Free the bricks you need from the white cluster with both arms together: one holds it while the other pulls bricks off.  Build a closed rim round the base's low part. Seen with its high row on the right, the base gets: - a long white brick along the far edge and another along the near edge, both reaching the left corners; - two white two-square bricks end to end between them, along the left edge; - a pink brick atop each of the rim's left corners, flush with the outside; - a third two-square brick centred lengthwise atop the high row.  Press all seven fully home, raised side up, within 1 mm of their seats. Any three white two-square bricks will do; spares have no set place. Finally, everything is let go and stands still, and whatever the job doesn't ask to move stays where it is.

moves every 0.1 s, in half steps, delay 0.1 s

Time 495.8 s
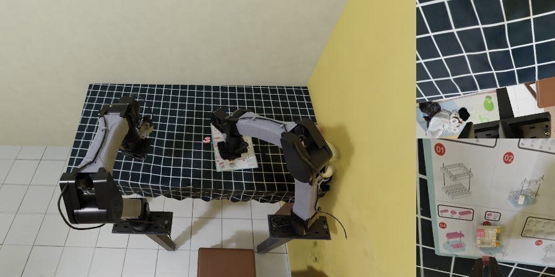C558 R520711352498600497597502525007 L437687343500600499596500472025

R500486496504506496500
R504486498504506496500
R504486498506506496500
R504486498506504496500
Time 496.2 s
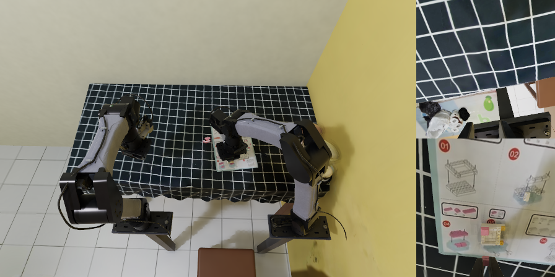C558 R519711352498600497597502524007 L437687343500600499596500472025

R504486498504504496500
R504486498504504496500
R504486498504504496500
R504486498504504496500
R504486498504504496500
R504486498504504496500
R504486498
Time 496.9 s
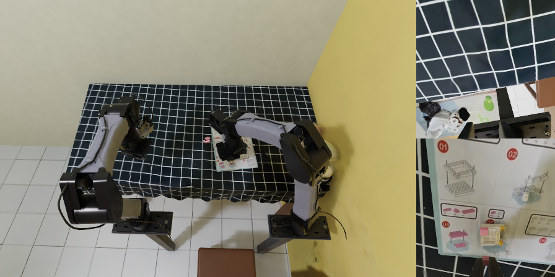C558 R519711352499600498597501523007 L437687343500600499596500472025

R504486498
R502488498
R500488500
R498488500
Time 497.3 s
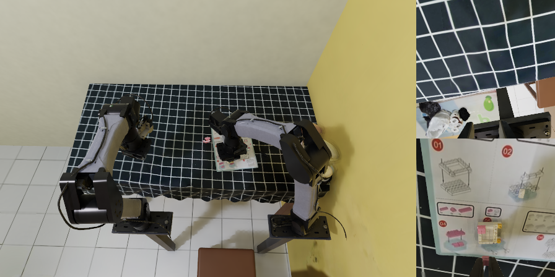C558 R520711351501600498598499522007 L437687343500600499596500472025

R498490502
R498490502
R498490502
R498490502
R498490502
R498492502
R498492502
R498492502
R498494502
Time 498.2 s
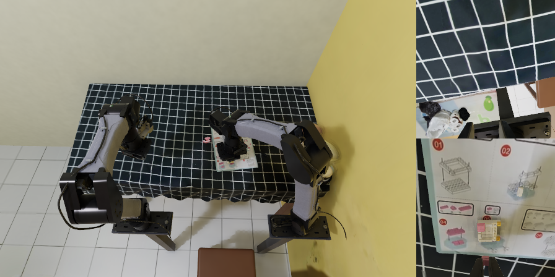C558 R520710351501600499598499522007 L437687343500600499596500472025

R498494502
R496500502
R496506502
R494510502
R494516502
R494520502
R494524502
R492524504
R492524506
R492524508
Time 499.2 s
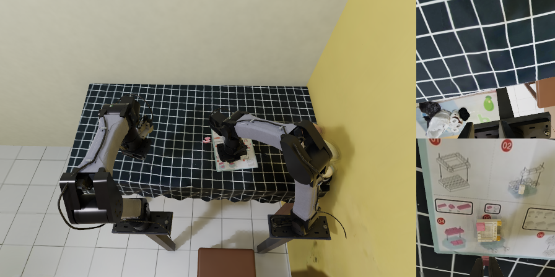C558 R520711351501600498598499522007 L437687343500600499596500472025

R492524508
R492522506
R494522506
R494522506
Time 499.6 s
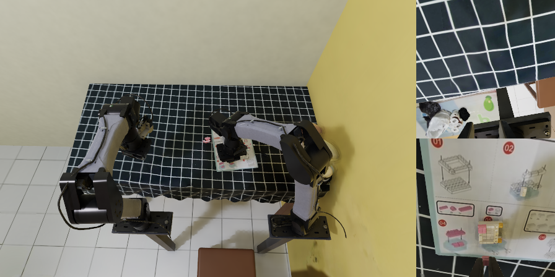C558 R520711351501600499598499522007 L437687343500600499596500472025

R494522506
R494522504
R494522504
R494522504
R494520506
R494520506
R496518504
R496520502
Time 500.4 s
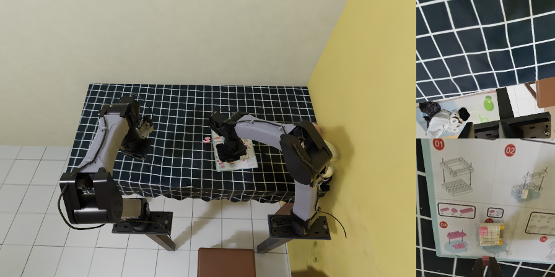C558 R520712351500600500598500522007 L437687343500600499596500472025

R498520502
R498518502
R496518502
R496518502
R496518502
R498518502
R498518502
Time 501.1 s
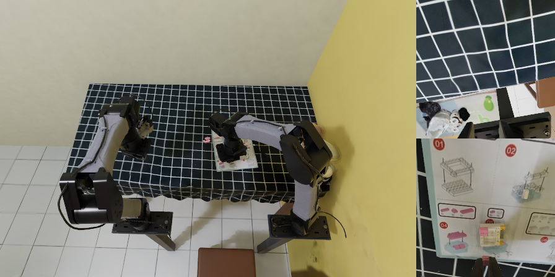C558 R519712351500600500598500522007 L437687343500600499596500472025

R498516502
R498516502
R498516502
R498516502
R498516500
R498516500
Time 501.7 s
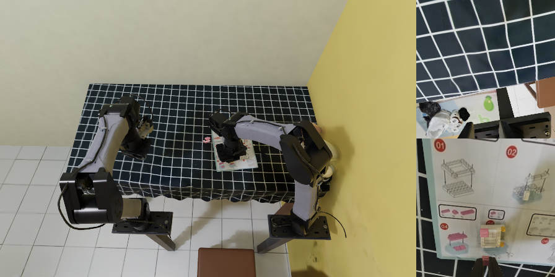C558 R519712351500600500598500522007 L437687343500600499596500472025

R500514500
R500510500
R500510500
R500512500
R500514500
R500514500
R500516498
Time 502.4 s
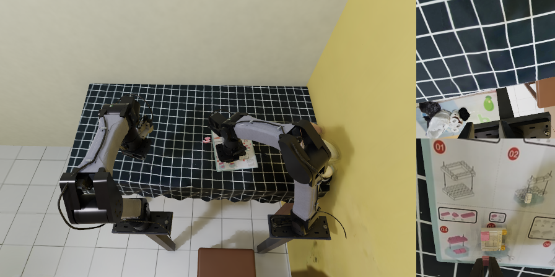C558 R519713352500600500598500522007 L437687343500600499596500472025

R500514498
R500514500
R500512500
R500512498
R500510500
R500510498
R500510498
R500510500
R500510500
R500510498
R500510498
R500510498
R500510500
R500510498
R500510498
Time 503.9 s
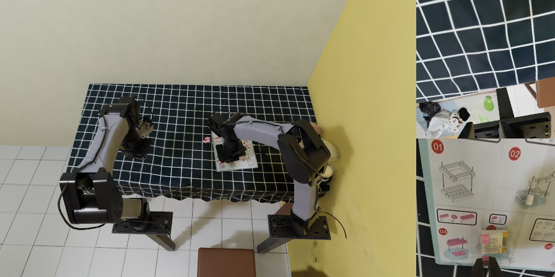C558 R519714352500600500598500522007 L437687343500600499596500472025

R500508500
R500508500
R500508500
R500506500
R500506498
R500506500
R500506500
R500506500
R500506500
R500506500
R500506500
hold
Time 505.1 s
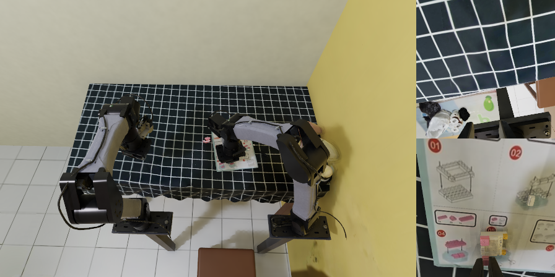C558 R519714351500600499598500522007 L437687343500600499596500472025

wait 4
R500504498
R500504498
R500504500
hold
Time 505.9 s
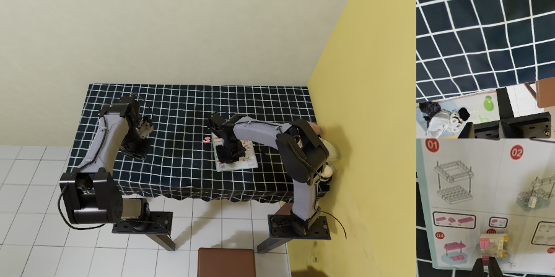C558 R519715351501600499598500522007 L437687343500600499596500472025

R498502500
R498502500
R500504500
hold
hold
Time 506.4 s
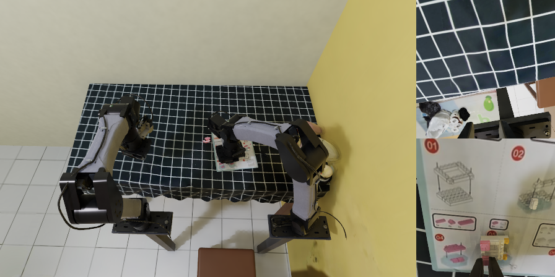C558 R519716352500600499598500522007 L437687343500600499596500472025

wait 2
R498504498
R496506496
R496508494496500502500
R497510490
R496508492
R496508492
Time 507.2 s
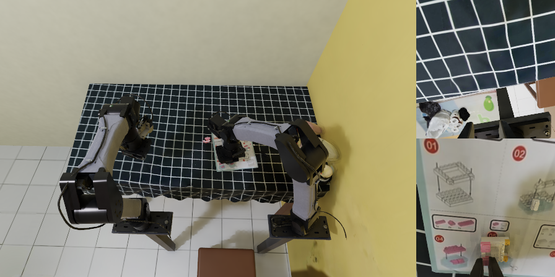C558 R519716352500600500598500522007 L437687343500600499596500472025

R498508492
R498508492
R498508492
R498508492
R498508492
R498508492
R498508492
R496496500500500500500
R494484508504502502500
R492484508504502502505
R492486508504502502505
R492486508
R494486508
R494486508
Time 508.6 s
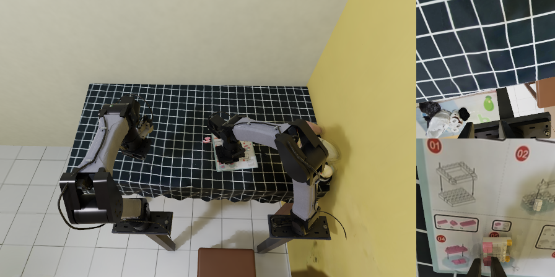C558 R519716351500600500598500522011 L437687343500600499596500472025

R494486508
R496458506
R498428502502502500500
R498430502
R498440502
R504454498
R504458498
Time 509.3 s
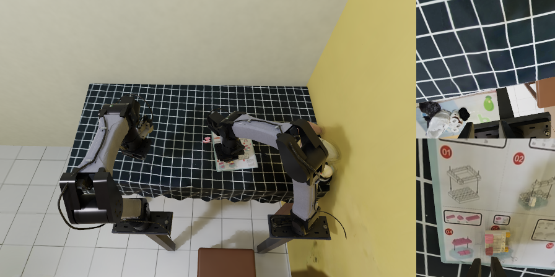C558 R518713352501600499598500522011 L437687343500600499596500472025

R500458500
R500458502
R498458504
R498458504
R498458504
R498458504504500504500
R498458504504500504500
R498458504506500504500
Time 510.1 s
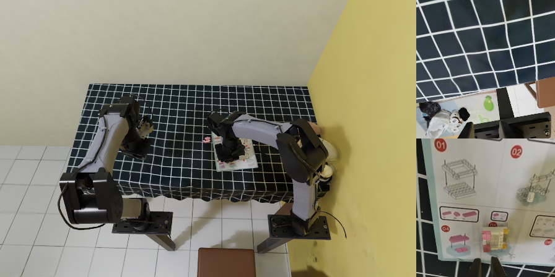C558 R519713351502600498598499522011 L437687343500600499596500472025

R496458506506500504500
R496458506506500504500
R496458506506500504500
R496458506506500504500
R496458506506500504500
R498462506506500504500
R500470502
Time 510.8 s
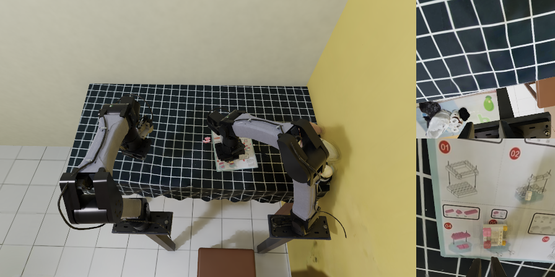C558 R518710352501600499598499522011 L437687343500600499596500472025

R500484500
R502496500
hold
hold
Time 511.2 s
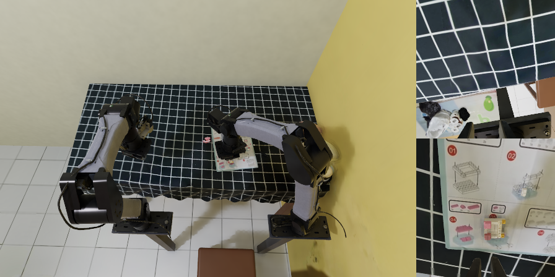C558 R518708352500600500598500522011 L437687343500600499596500472025

hold
R502496504500484500506
R502492506500470500506
R503492510500456500500
R507494512500448500500
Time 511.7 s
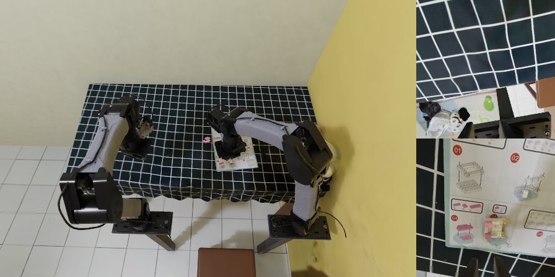C558 R518707352500600500596500528017 L437687343500600499596500472025

R511498515500444498500
R511500515498440498500
R515502519498440498500
R517504523498440498500
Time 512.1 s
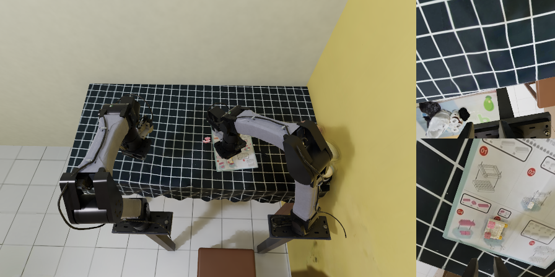C558 R518705353499600500585501552017 L437687343500600499596500472025

R517510521498440498500
R517512521496440496500
R517516521496440496500
R517518521496440496500
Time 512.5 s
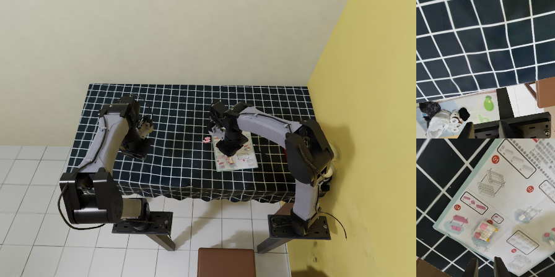C558 R519704356498600501568500573017 L437687343500600499596500472025

R517524521494440496500
R517528519494440494500
R517530521494440494500
R519530521494440494500
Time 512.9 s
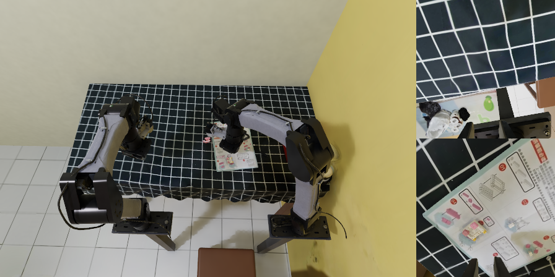C558 R521703359498600502545499589017 L437687343500600499596500472025

R519530523494440494500
R519530523494440494500
R519532523494440494500
R519534521494440494500
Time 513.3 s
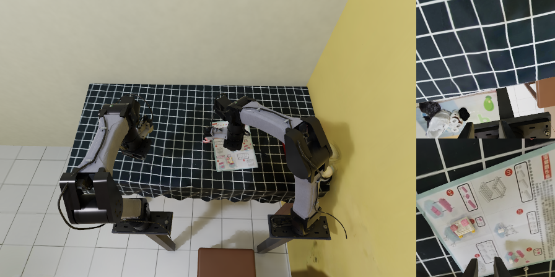C558 R522704362498600501519499598017 L437687343500600499596500472025

R517534515494456494500
R515536513494466494500
R513538513494472496500
R513542515496474496500
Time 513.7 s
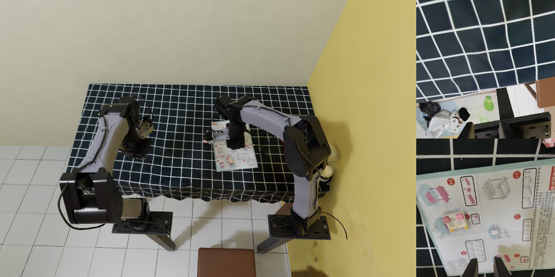C558 R523705363499600501498499600017 L437687343500600499596500472025

R515544517496474496500
R511542517496478498500
R509540515496486498500
R507536512498492498500
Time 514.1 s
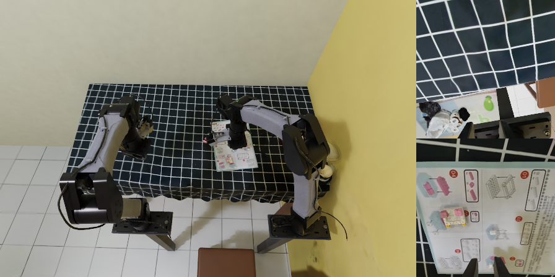C558 R525706364500600500488500599017 L437687343500600499596500472025

R505534512
R505534512
R505532510
R505532510
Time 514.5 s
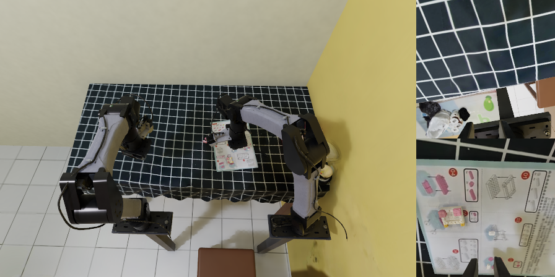C558 R525707365500600500486500599017 L437687343500600499596500472025

R505534510
R505534510
R505534510
R506534508
R506534508
R508530506
R508524504
R508524504
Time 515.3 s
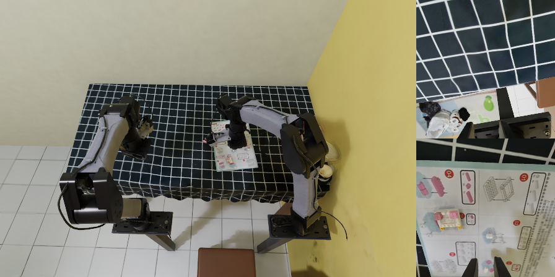C558 R524708365500600500485500599017 L437687343500600499596500472025

R508524504
R508524504
R508524502
R508524504
R508524504
R508524502
R508524502
R508524502
R508524502
R508524502
R508522502
R506518498
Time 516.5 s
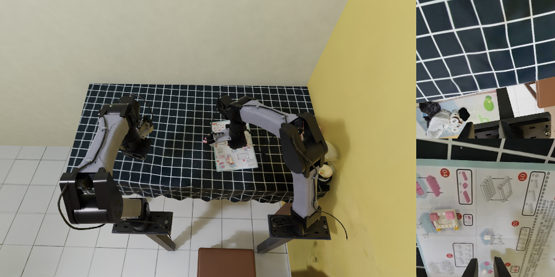C558 R525709366500600500485500599017 L437687343500600499596500472025

R504510496
R502506496
R502506496
R502506496
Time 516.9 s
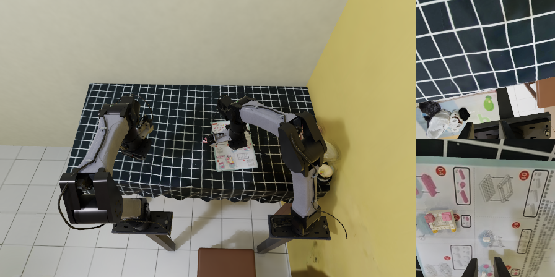C558 R525710366500600500485500599017 L437687343500600499596500472025

R502512496
R504518496
R504522498
R504522500
R502520502
